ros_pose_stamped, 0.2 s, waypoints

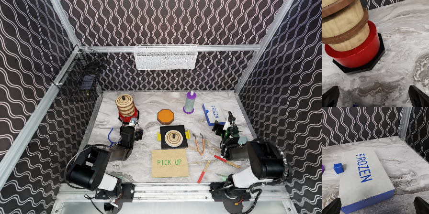R 366 -342 90, 94 -20 -27, -22 -97 -6, 92. L 354 244 66, 88 5 -47, -6 -98 -21, 92. Camera -124 53 879, 62 1 -78, 0 -100 -1
right_pose: {position: {x: 0.3656, y: -0.3419, z: 0.0904}, orientation: {x: 0.790, y: -0.106, z: 0.602, w: 0.045}}
right_gripper: {position: 0.0920}
left_pose: {position: {x: 0.3535, y: 0.2440, z: 0.0660}, orientation: {x: -0.853, y: 0.079, z: -0.510, w: 0.075}}
left_gripper: {position: 0.0920}

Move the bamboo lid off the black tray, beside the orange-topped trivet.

right_pose: {position: {x: 0.3656, y: -0.3419, z: 0.0905}, orientation: {x: 0.790, y: -0.106, z: 0.602, w: 0.045}}
left_pose: {position: {x: 0.3465, y: 0.2070, z: 0.0767}, orientation: {x: -0.860, y: 0.119, z: -0.494, w: 0.039}}
left_gripper: {position: 0.0879}
